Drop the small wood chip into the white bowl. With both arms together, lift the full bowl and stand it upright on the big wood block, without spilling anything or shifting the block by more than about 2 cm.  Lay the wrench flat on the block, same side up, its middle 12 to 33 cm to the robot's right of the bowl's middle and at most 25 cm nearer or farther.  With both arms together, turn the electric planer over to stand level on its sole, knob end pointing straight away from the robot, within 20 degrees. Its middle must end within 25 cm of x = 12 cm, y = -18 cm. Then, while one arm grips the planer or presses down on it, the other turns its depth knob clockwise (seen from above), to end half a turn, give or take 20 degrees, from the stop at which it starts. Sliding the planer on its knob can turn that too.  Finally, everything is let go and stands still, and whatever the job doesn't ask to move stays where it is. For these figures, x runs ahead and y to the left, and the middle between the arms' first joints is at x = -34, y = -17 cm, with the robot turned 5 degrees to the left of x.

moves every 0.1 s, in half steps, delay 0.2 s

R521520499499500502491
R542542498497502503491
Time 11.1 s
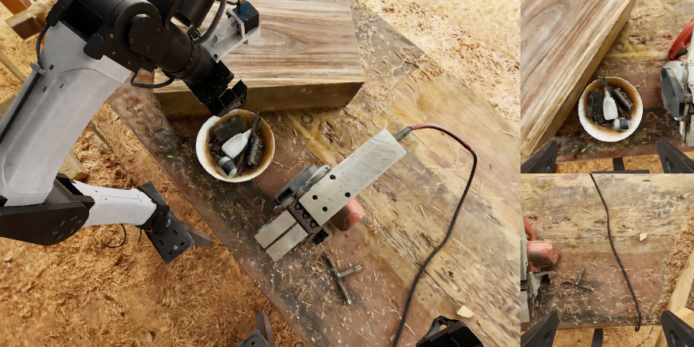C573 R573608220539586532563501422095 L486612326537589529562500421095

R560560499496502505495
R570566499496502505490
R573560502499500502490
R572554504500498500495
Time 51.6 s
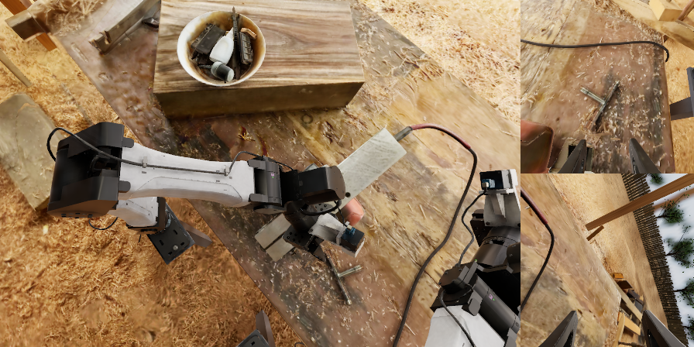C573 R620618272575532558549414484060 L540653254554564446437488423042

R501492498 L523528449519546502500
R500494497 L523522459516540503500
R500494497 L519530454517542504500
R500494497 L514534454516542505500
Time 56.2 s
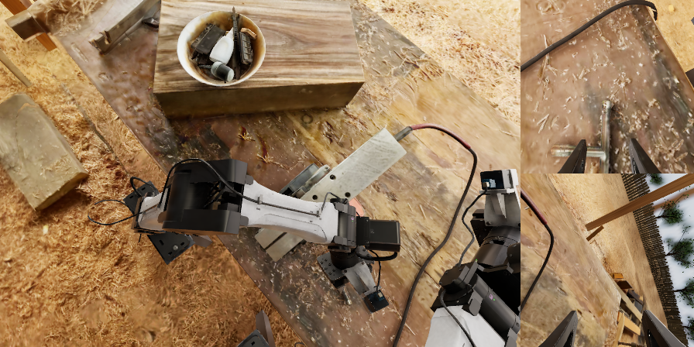C573 R620618272575532558549414484060 L554672236525576440408498460042

R500496497 L509534489498502499500
R498496499 L511524486499504494500
R500496500 L514522486498504493500
R501496498 L510518488498504496500
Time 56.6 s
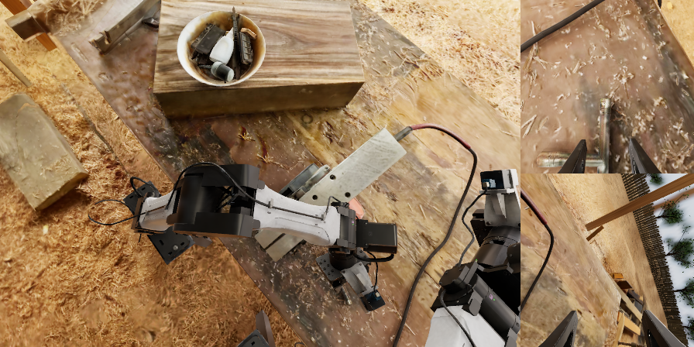C573 R620618272575532558549414484060 L554678235522577440408496460042

R501496498 L509516489
R498496499 L509510492
R500496500 L510508490498502493500
R500496497 L509512489498502493500
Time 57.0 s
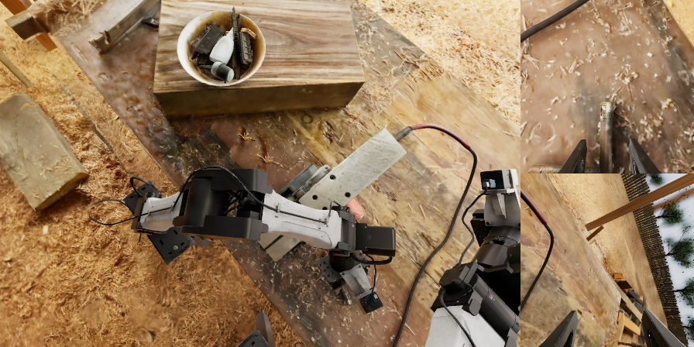C573 R620618272575532558549414484060 L555682234521577440408496462042

R500496497 L509514489
R500496500 L506518489
R500496500 L502516491
R501494498 L499510494
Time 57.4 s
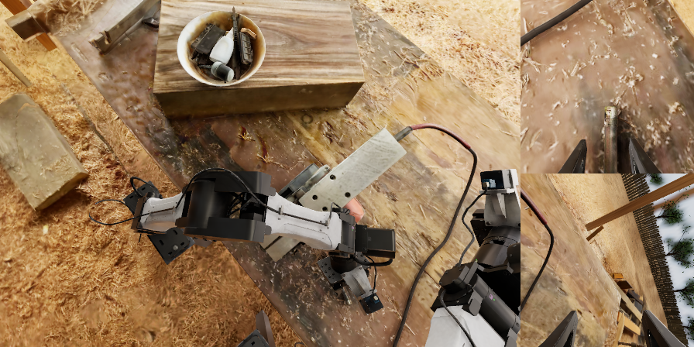C573 R620618272575532558549414484060 L556684233523576439407498462042

R501496498 L498506496500502500460
R498496499 L497506497499502502460
R498496499 L497506497499502502482
R501496498 L497506497499500502487
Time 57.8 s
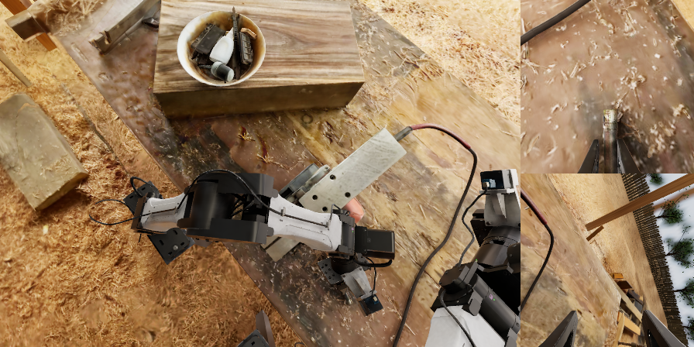C573 R620618272575532558549414484060 L557685232523576439407498463016

R501496498 L497506497499500502487
R500496497 L497506497499500502487
R498496499 L497506497
R500496500 L497506497
R501496498 L497506497
R501496498 L497506497
R500494497 L496506499
R500496497 L496506499
R500496500 L496506499
R500496500 L496506499
R501496498 L497506497
R500496500 L496506499
R498496499 L496504499
R500496497 L496506499
R501496498 L496506499
R501496498 L496506499
R501496498 L496504499
R498496499 L496504499
R498496499 L496506499
R501496498 L496506499
R500496500 L496506499
R500496497 L496504499
R500496497 L496504499
R501496498 L496506499
R500496500 L496506499
R500496500 L496506499
R498496499 L496506499
R498496499 L496462499
R500496500 L496418499
R500496500 L496378502
R498496499 L498338506501498498490
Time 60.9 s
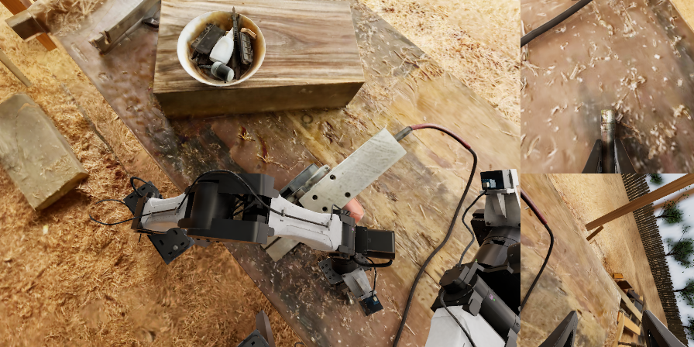C573 R620618272575532558549414484060 L557685232522576438407498463014

R500496500 L506346505500498490490
R500496500 L499336533501488486490
R498496499 L490342561503480484490
R498496499 L480348592506470487490
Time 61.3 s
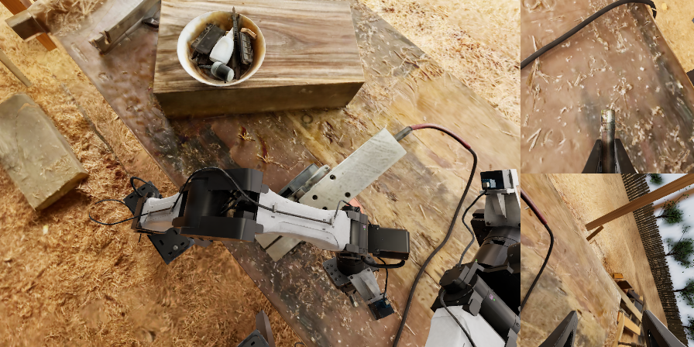C573 R620618272575532558549414484060 L556673232520576439407495463014

R500496500 L486380584506472487490
R500496500 L484392600508468486490
R498496499 L482402609510464488490
R498496499 L477398628512460489490
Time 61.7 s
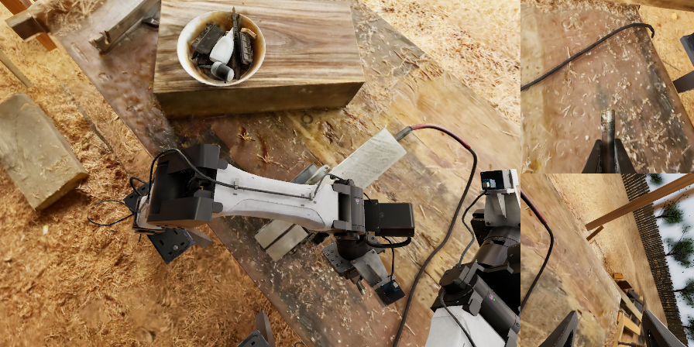C573 R620618272575532558549414484060 L554657240529575440411498455014

R500496500 L486394632511460486490
R500496500 L490400621510464485490
R500496500 L491414603508468486490
R500496500 L492430573509476489490
